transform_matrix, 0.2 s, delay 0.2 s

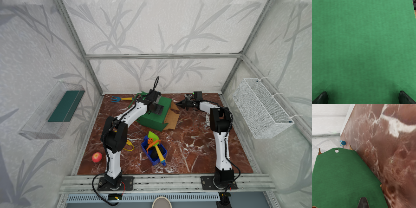R 566 -117 56, 34 86 -39, -13 -36 -92, 0. L 454 63 139, 52 -25 -81, -43 -90 0, 84. Camera -133 63 882, 65 0 -76, -1 -100 -1
right matrix: 0.933 -0.131 0.336 0.566 -0.360 -0.365 0.859 -0.117 0.010 -0.922 -0.387 0.056; gripper: 0.000
left matrix: 0.734 -0.432 0.524 0.454 -0.352 -0.902 -0.251 0.063 0.581 0.000 -0.814 0.139; gripper: 0.084

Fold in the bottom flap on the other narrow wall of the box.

right matrix: 0.930 -0.152 0.334 0.530 -0.366 -0.352 0.861 -0.097 -0.014 -0.924 -0.383 0.054
left matrix: 0.740 -0.431 0.516 0.455 -0.352 -0.902 -0.249 0.062 0.573 0.003 -0.819 0.137; gripper: 0.085
